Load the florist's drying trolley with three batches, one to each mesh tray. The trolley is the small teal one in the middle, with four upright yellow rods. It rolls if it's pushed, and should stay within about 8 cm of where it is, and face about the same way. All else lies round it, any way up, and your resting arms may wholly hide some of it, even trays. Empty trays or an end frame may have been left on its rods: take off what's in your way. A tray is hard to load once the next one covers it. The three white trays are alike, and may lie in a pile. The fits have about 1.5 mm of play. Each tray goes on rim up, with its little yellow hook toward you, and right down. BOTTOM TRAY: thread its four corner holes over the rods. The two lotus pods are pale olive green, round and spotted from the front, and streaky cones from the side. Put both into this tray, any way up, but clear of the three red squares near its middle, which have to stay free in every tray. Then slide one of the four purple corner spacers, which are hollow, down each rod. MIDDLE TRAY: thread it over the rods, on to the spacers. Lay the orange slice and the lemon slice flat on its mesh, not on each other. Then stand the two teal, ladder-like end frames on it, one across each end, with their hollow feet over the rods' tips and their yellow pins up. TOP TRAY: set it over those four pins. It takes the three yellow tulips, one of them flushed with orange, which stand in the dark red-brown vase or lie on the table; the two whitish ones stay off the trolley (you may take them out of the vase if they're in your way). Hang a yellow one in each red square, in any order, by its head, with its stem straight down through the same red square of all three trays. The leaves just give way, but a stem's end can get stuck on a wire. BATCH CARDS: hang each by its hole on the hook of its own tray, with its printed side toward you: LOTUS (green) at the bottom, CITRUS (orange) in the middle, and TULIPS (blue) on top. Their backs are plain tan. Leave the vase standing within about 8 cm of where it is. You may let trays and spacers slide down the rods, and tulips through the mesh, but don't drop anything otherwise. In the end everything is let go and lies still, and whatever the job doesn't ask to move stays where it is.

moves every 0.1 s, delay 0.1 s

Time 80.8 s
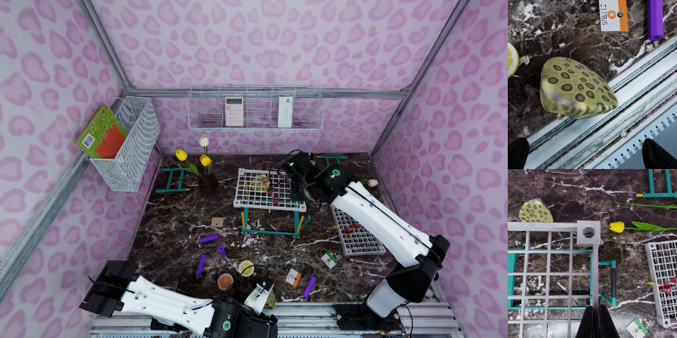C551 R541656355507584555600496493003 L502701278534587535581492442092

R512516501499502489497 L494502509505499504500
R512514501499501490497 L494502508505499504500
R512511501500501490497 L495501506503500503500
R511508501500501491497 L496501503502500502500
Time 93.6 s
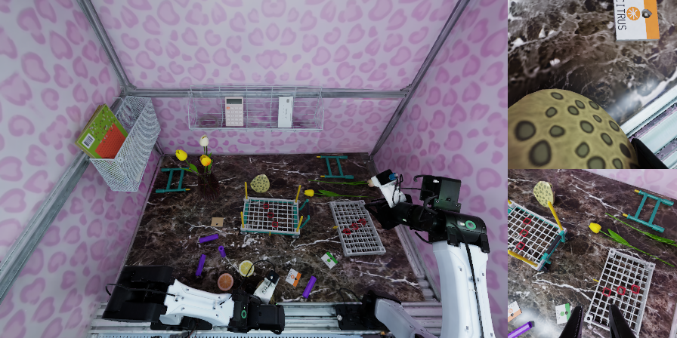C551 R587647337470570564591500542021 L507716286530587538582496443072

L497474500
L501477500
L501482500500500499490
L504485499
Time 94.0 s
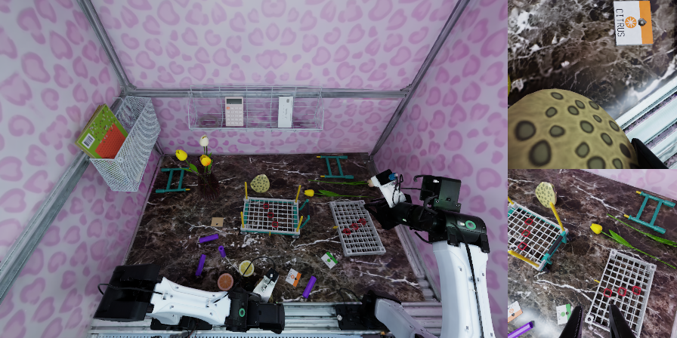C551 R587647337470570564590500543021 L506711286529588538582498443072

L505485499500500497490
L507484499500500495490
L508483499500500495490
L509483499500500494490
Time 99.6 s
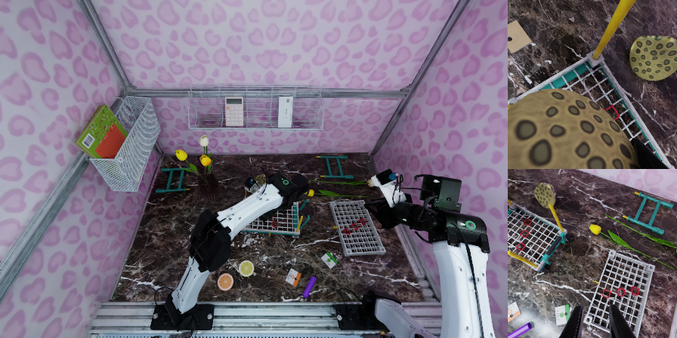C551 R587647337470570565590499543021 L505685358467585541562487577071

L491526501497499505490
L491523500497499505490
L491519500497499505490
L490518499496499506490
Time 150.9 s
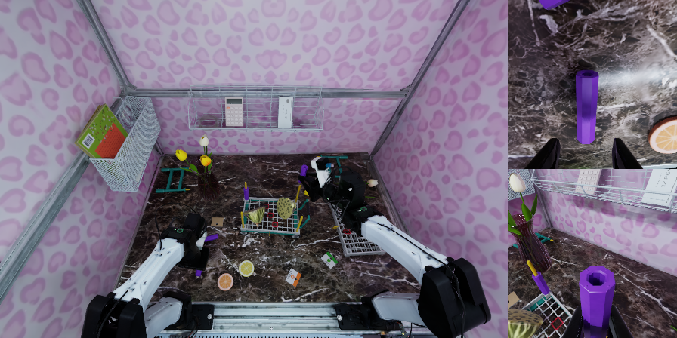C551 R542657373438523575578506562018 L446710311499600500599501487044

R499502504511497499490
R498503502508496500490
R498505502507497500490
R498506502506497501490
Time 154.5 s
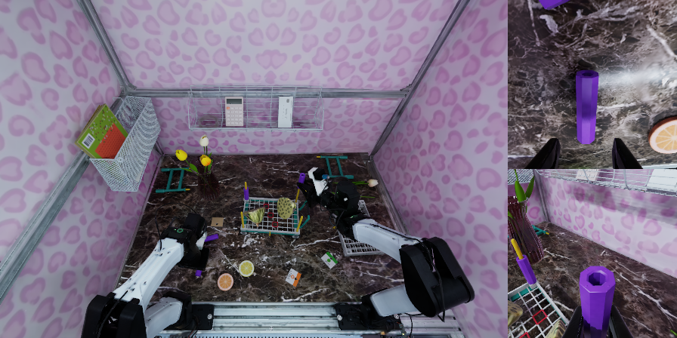C551 R542670375436519575576499565018 L446710311499600500599501487044

R500508500
R499507500
R500506500
R499505500
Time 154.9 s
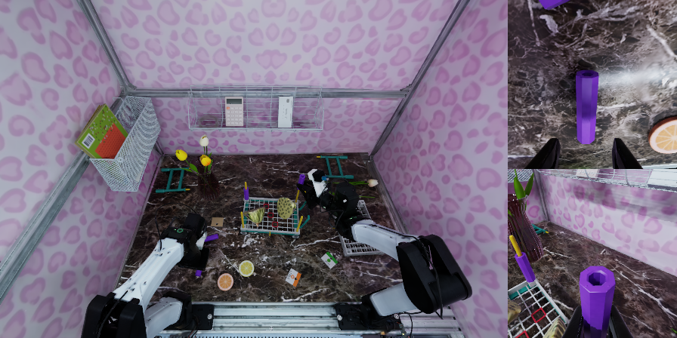C551 R542672375436518575576499565018 L446710311499600500599501487044

R500505500
R500504500
R500503501
R499503501
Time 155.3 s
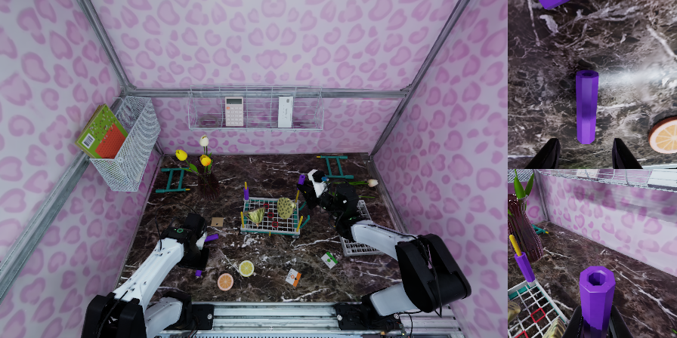C551 R542672375436518575576499565018 L446710311499600500599501487044

R499503500
R500503501
hold
hold
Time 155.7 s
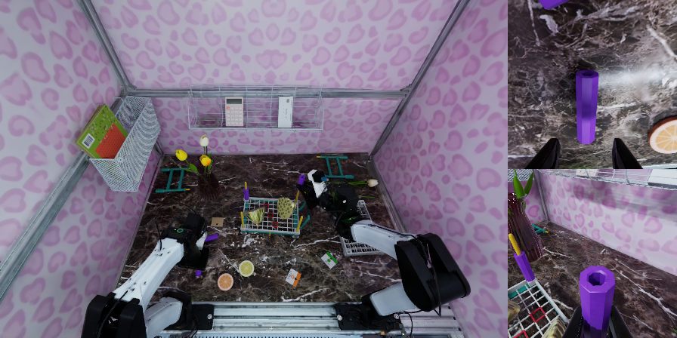C551 R542673375436518575576499565018 L446710311499600500599501487044

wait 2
R500501500500500501516 L500504502
R500501500500500501516 L500508504501500500500
R500501500500500501514 L500514505
L500518505501500500500
R503500495 L500519503
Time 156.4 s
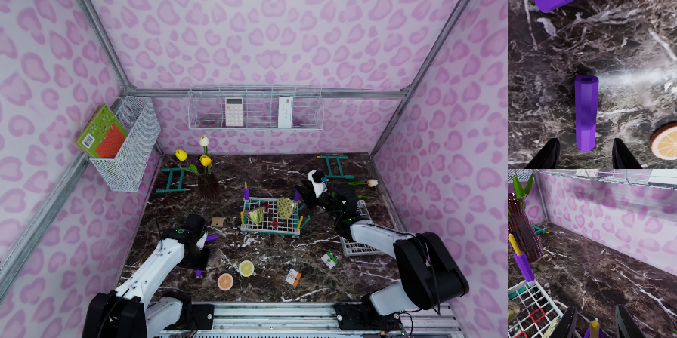C551 R542673375436518575576499565032 L446712311499600501599501487044

R506500491499499500500 L500518502
R511500484496499500500 L500515502500500500500
R516496478495500500500 L499512502
R519497475491502501510 L499509501
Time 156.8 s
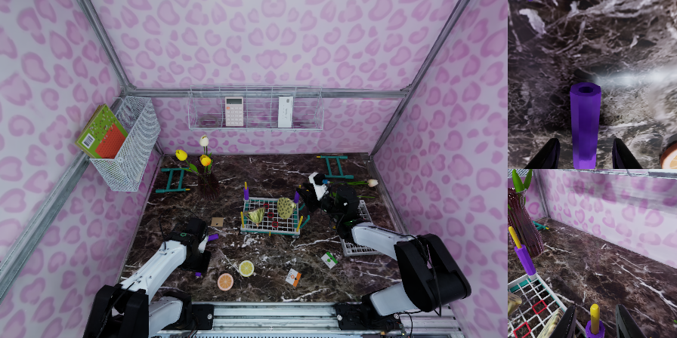C551 R544675373437520575576501565032 L446717311499600500599501487044

R519503475486503502510 L499508499499500500500
R516512478480505504519 L499506499
R514518479475506505514 L499504500
R511520479472507505517 L499503500
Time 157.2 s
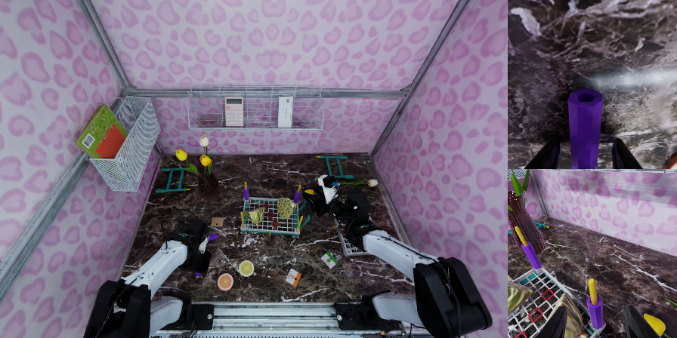C551 R550673366439525575579510561051 L446719311499600500599501487044

R511519479471509505510 L499502499
R511515478472510505508 L499502499
R511510478473511505500 L499502498
R513505477474512504500 L499502499
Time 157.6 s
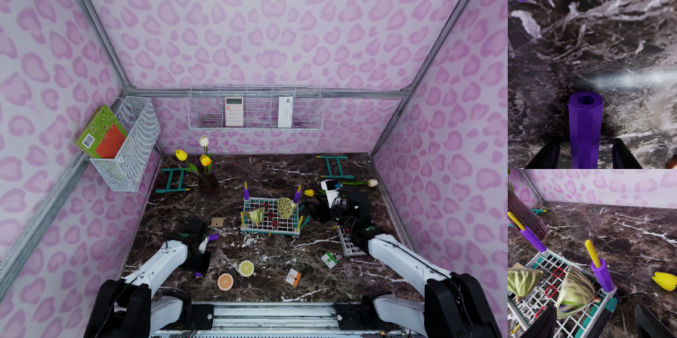C551 R553679360442541570582529550066 L446719311499600500599501488044

R514504475474513504500
R514505471474514503500
R515507468474514503500
R515507464474514502500
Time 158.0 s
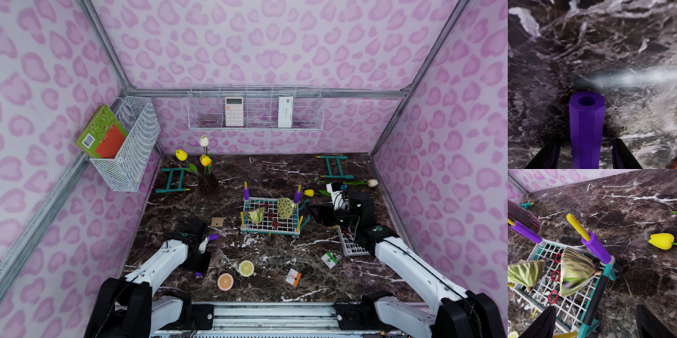C551 R556681353448555566585543531067 L446720311499600499599501487044

R516506462474514501500
R516504459475514501500
R517504456475515500500
R518504452475515500500
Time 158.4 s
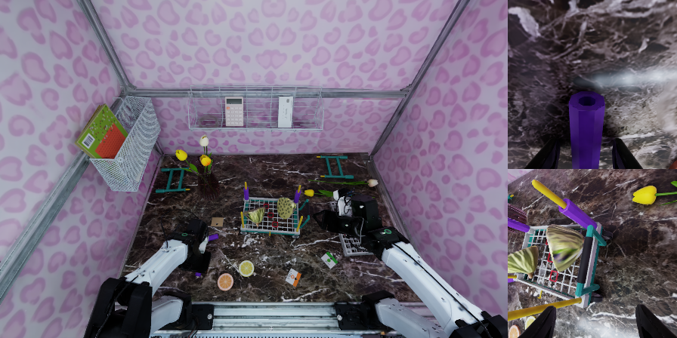C551 R560683343455568558586550508067 L446720311499600499599501487044

R519504450475515499500
R520502449475516498500
R521501449476516498500
R519501456478517498500
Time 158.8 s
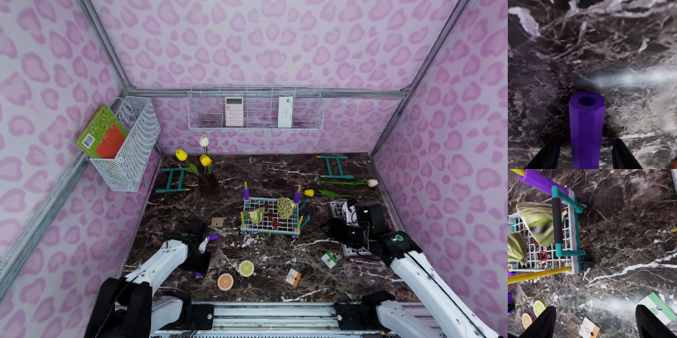C551 R565684331462579547585550484067 L446720311499600499599501487044

R518502462480518498500
R514508474481518496500
R511512484481518496500
R509517491481518494500
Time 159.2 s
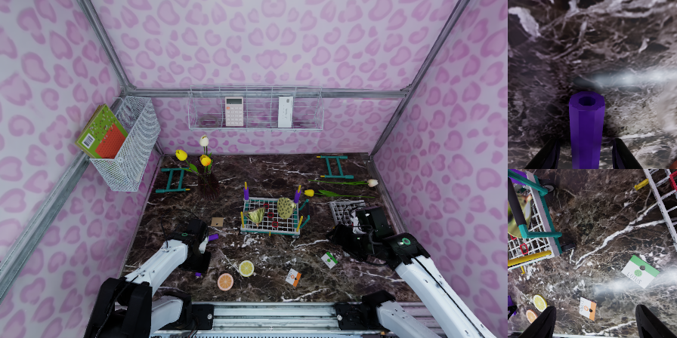C551 R568685322469587537581545462067 L446720311499600499599501487044

R508520495481519493500
R508521495482519492500
R508520496483519491500
R509519496484519490500
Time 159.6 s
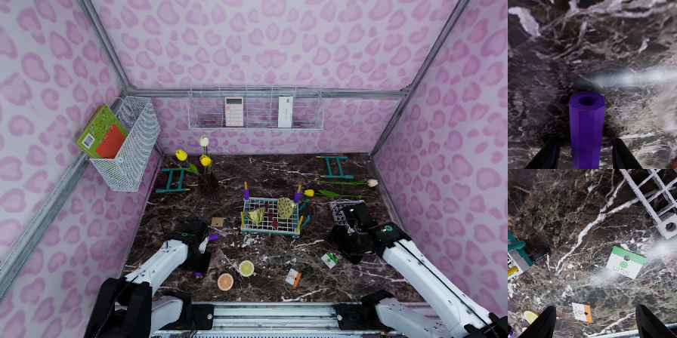C551 R569694321480595522574530440067 L446720311499600499599501487044

R508520496484519489500
R507519497487516488500
R506516498490513489500
R506509499495509491500
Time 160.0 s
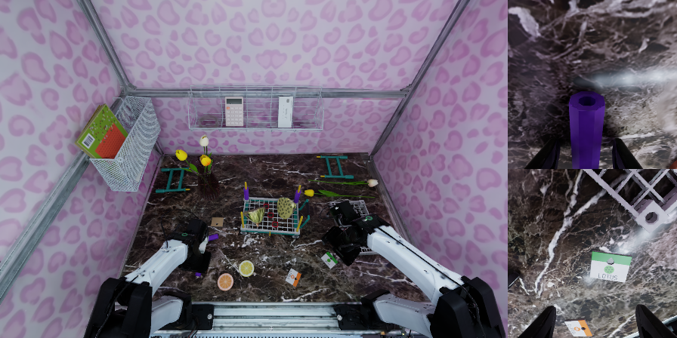C551 R569703320491599507565511425067 L446720311499600499599501487044

R505506500497506493500
R505505498498504495500
R505507497497502495500
R506508495497501495500
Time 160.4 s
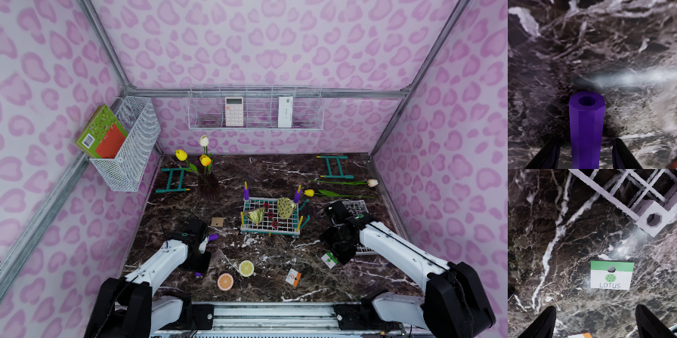C551 R569706322495600506560508421067 L446720311499600499599501487044

R507509491496500495500
R508509488495500494500
R509508487494499494500
R509507487495499495500
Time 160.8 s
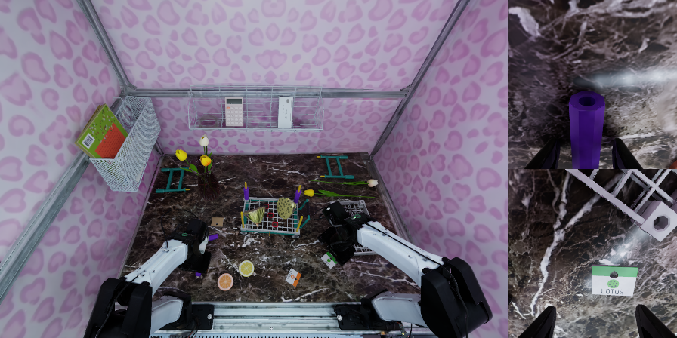C551 R569709322496600505559507420067 L446720311499600499599501487044

R509505488495499495500
R508502489496499495500
R508500491496499495500
R508500490496499495500
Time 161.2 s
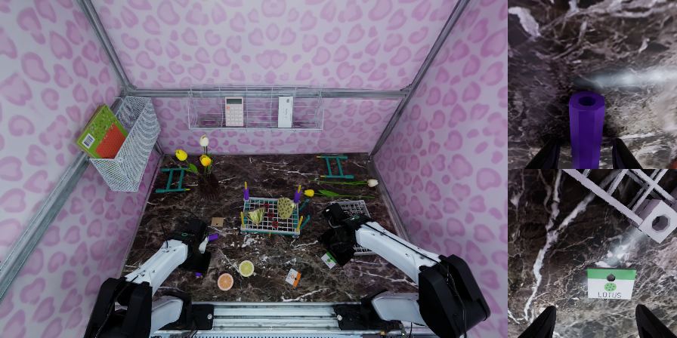C551 R569710321496600504559505420067 L446720311499600499599501487044

R508500490496499495500
R508500490496499496500
R507500490496499496500
R506500492497499497500
R504499494498499498500
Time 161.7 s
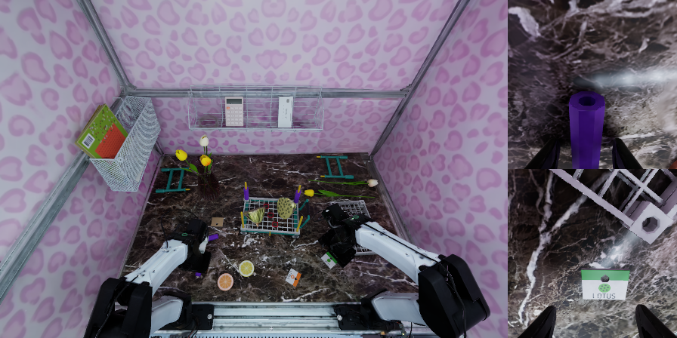C551 R570711320499600502560502420067 L446720311499600499599501487044

R502499497
hold
hold
hold
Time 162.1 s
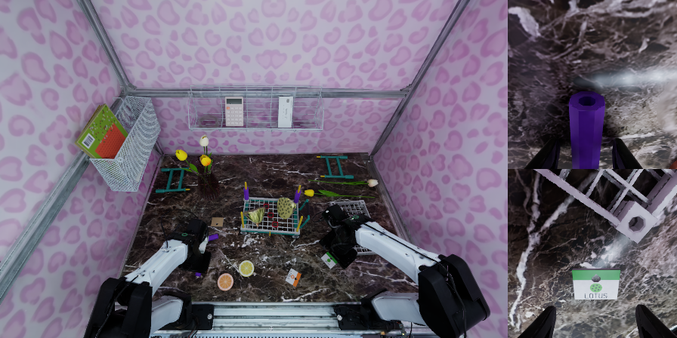C551 R571711318500600500560499420067 L446720311499600499599501487044

hold
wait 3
L500500500500500500460
L500500500500500500460
L500500500500500500477
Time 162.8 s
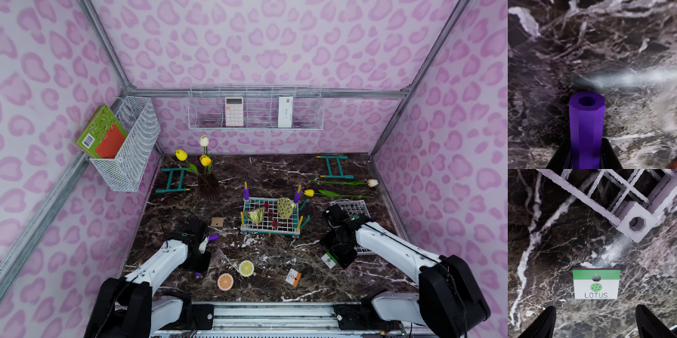C551 R571710318500600500560500420067 L446720311499600499599501487021

L500500500500500500483
L500500500500500500483
L500500500500500500483
L500496497498500500490
L499491494497500501490
L499483493497500501490
L499475494497500501490
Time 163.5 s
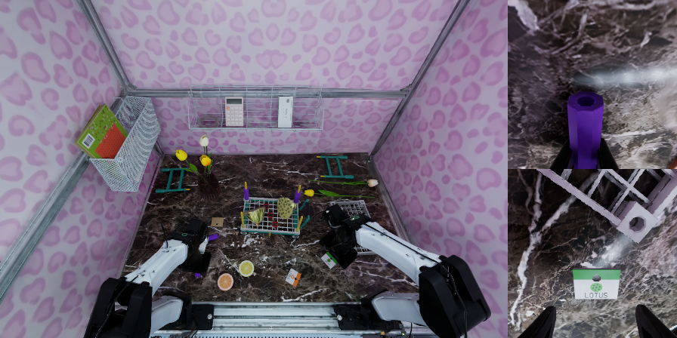C551 R571710318500600500560500420067 L446719310499600497599501487019

L501470502501500500490
L502469508504500499490
L501478506
L501486503
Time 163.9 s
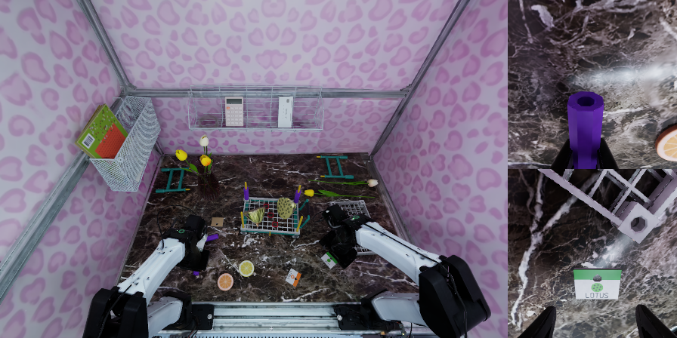C551 R571710319500600500560500420067 L446712310499600498599501487019

L500492501
L501493502
L501493503
L501493504
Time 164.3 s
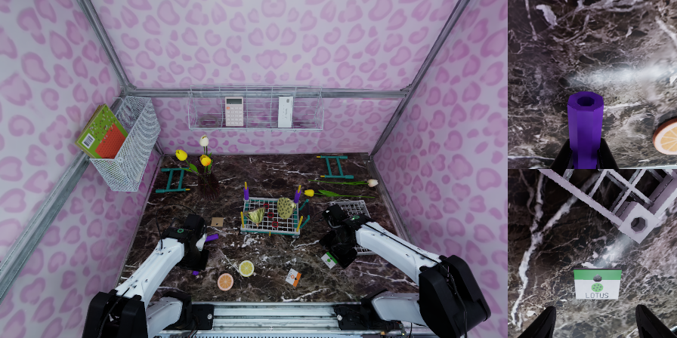C551 R571710319500600500560500420067 L446711310499600498599501487019

L501494504
L501496503
L501498501
hold
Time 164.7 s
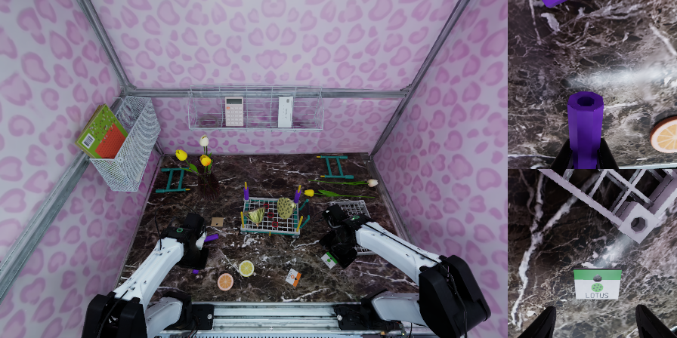C551 R571710319500600500560500420067 L446710311499600499599501487019

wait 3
L501498512505501501490
L501496522511502502490
L503491536518503503490
L504487545523504503490
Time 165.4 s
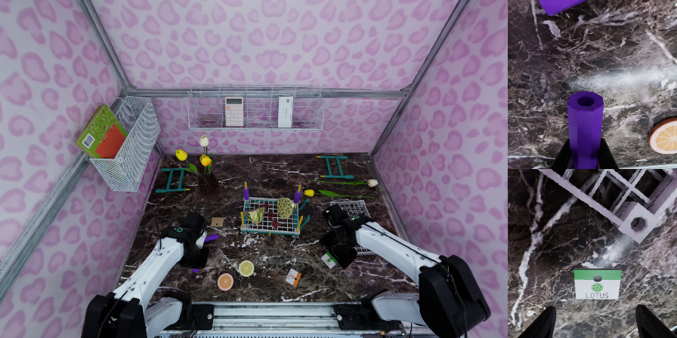C551 R571710319500600500560500420067 L446709313499600503599502486019

L505482550526504503490
L506478552528504503490
L507474551528504503490
L508470551529503503490
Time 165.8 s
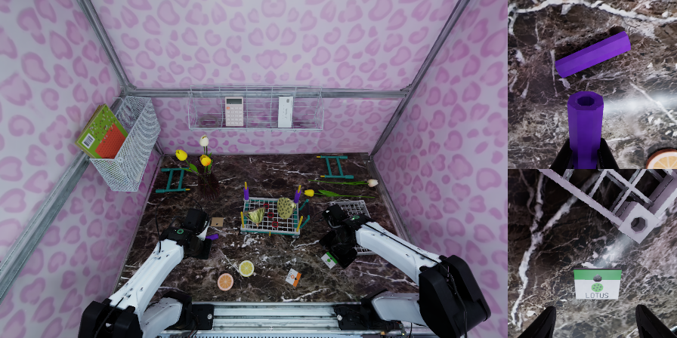C551 R571710319500600500560500420067 L448704324497597525598507483019

L509466550529503502490
L511462549530502501490
L511457548530502501490
L512453547531502500490
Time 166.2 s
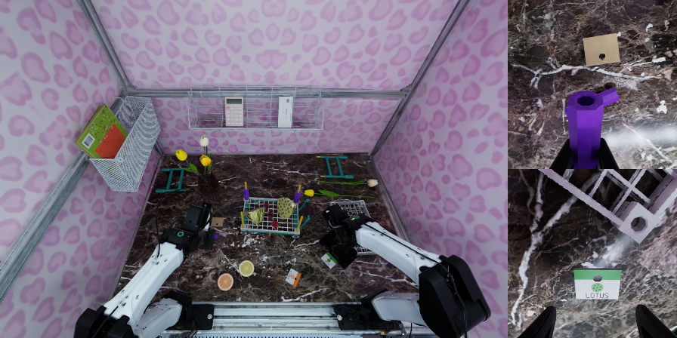C551 R571710319500600500560500420067 L451696336498588547598512483019

L512449545531501500490
L513445543532500499490
L514441540533499499490
L515438539534498499490
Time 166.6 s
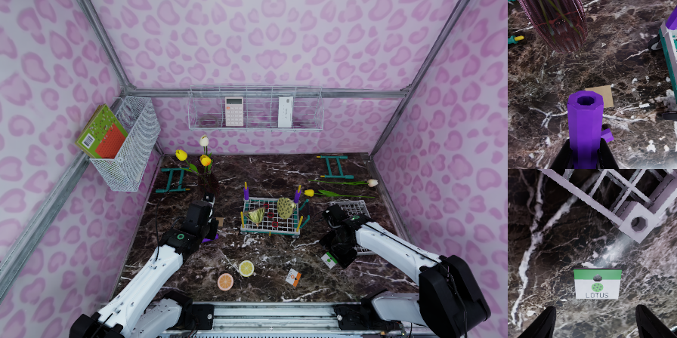C551 R571710319500600500560500420067 L455685346499574567598515484019

L518438535534498499490
L521439533535497498490
L523439527534497496490
L524441523533496495490
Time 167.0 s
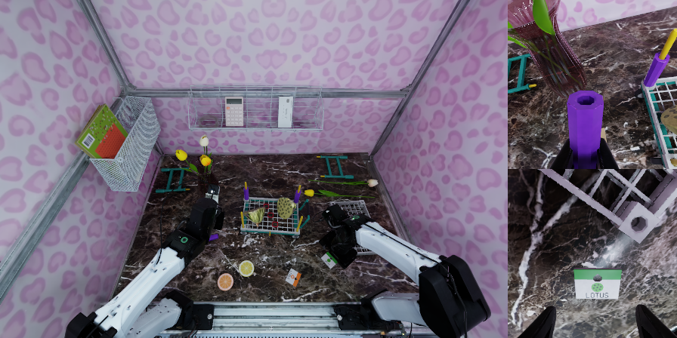C551 R571710319500600500560500420067 L462671353501553585598518488019

L524445516531495493490
L524448510530494492490
L522451503529493489490
L520454498527493487490
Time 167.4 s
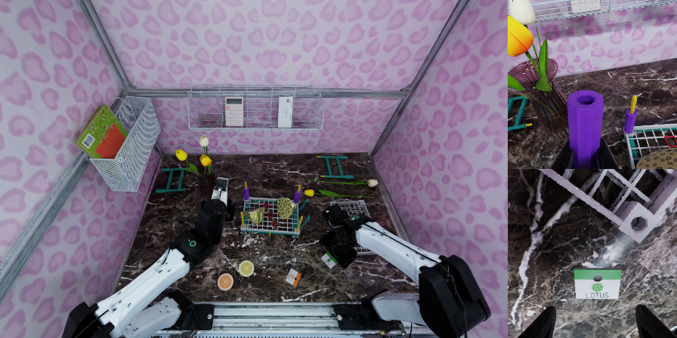C551 R571710319500600500560500420067 L472657357504528596599514492019

L518464493524494486490
L518471489521495485490
L517490484516497487490
L518504481512499488490
